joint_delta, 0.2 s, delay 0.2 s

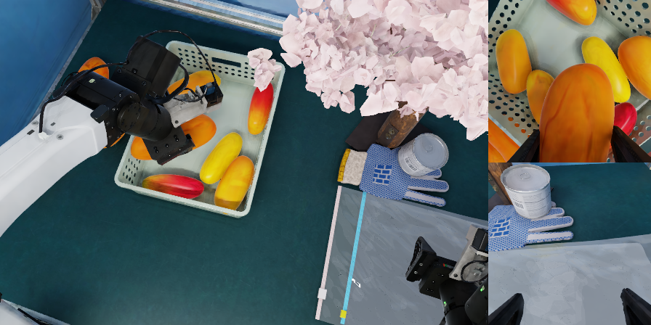R joints -1 86 26 24 -2 0, 371 -309 59, 81 1 -59, 1 -100 -1, 92. L joints -11 105 86 -50 3 35, 414 217 129, 34 -11 -94, -69 -70 -17, 66. Camera 161 6 762, 35 11 -93, 31 -95 0

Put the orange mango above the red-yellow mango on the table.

R500500500500500500501 L504502515488505497460
